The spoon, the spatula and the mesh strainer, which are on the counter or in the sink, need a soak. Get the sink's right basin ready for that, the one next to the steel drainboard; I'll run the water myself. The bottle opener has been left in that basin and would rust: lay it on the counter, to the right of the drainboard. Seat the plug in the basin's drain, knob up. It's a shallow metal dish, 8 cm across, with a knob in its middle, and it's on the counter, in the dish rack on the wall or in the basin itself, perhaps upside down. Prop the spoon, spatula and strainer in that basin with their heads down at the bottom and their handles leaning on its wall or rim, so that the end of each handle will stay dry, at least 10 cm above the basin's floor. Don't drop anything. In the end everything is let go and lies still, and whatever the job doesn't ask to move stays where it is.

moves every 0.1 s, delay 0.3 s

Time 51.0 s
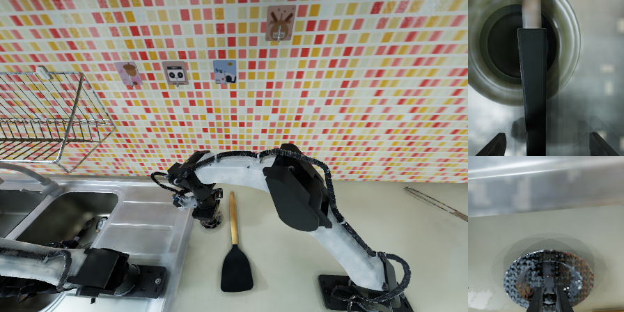C543 R473636316504600498516501599012 L345679282504597525600497496071

R492507504501500503490 L495511505
R500500500500500500490 L500500500500500500500
L500500500
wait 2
R500500500500500500517 L500501501500500500460
R500500500500500500517 L500501501500500500460
R500500500500500500514 L500500501500500500460
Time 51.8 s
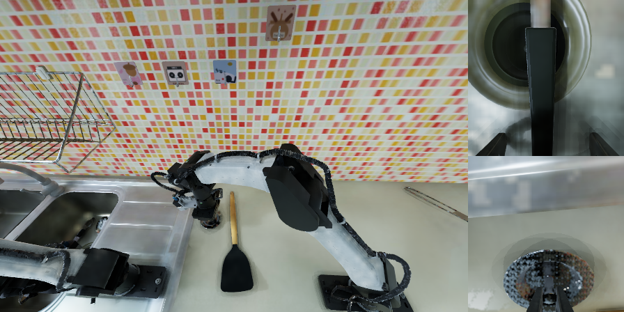C543 R473636316504600498516501599012 L344680282503597525600498497071

L500501501500500500468
L500501501500500500478
L500501500500500500484
L500501500500500500484
L500501501500500500484
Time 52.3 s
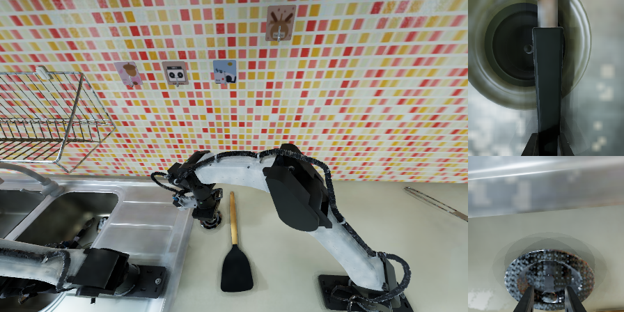C543 R473636316504600498516501599027 L344680282503597526600498497016

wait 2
R500498500
R500495500
R499486496
R499478493
R497468488
R495462485
R496462486 L500497500
R497464489502501503500 L500493500
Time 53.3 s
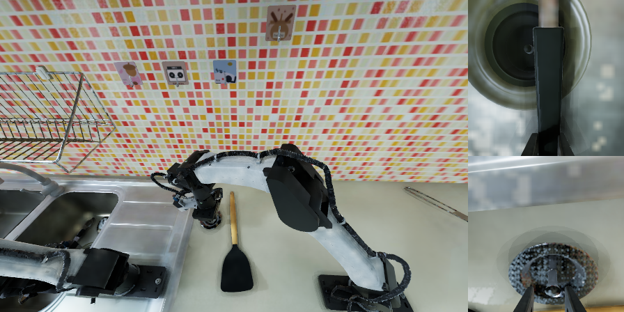C543 R474635315506600497516502599027 L344680282503597526600498497016

R498472494501501503500 L500483500
R498479498501501503500 L500476500
R497484500501501503500 L501473500
R497485500501501503500 L500469500
R496485501502500504500 L501469500
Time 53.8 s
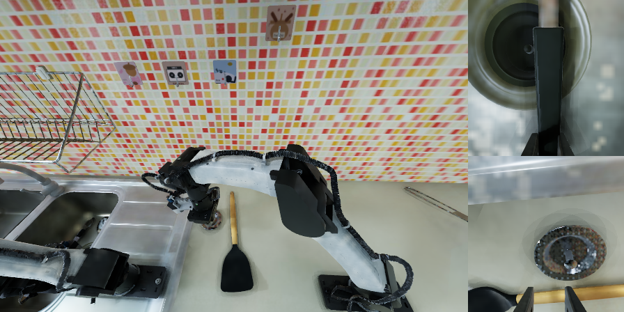C543 R474628310507600497516502599027 L344680282503597526600498497016

R496485501502500504500 L504472500
R496485501502500504500 L506475500
R496485501502500504500 L506476500
R496485501502500504500 L505478500
R496485501502500504500 L505478500
